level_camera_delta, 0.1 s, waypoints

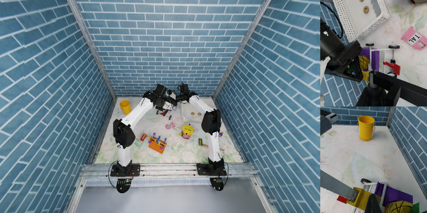R 68 669 638, -85 49 18, 15 -10 98, 0. L 54 614 539, 44 79 43, -38 60 -71, 16. Camera 864, 1 76 65, 100 -1 0

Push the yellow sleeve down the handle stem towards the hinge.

R524476492496500497500 L500499501501500500484
